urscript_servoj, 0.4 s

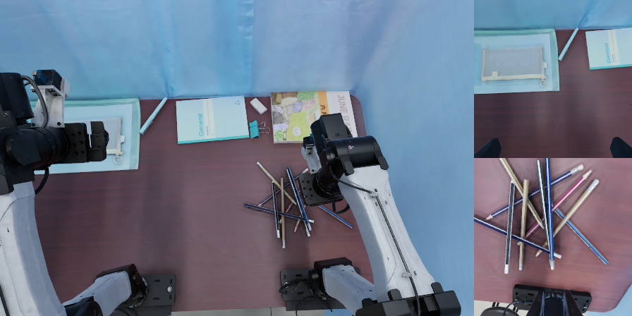R joints 6 73 64 -82 -1 -2, 188 -208 146, -3 1 -100, 15 -99 -1, 19. L joints 12 76 99 -84 7 10, 273 267 314, 50 -1 -87, -1 -100 1, 95. Camera 15 -13 867, 35 -2 -93, -4 -100 1
servoj([0.1104, 1.2745, 1.1094, -1.4309, -0.0108, -0.0430]) # right
rq_move(203) # right
servoj([0.2135, 1.3199, 1.7194, -1.4626, 0.1256, 0.1802]) # left
rq_move(0) # left

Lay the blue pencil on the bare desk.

servoj([0.1340, 1.4059, 0.9184, -1.2281, 0.0119, -0.0497]) # right
rq_move(206) # right
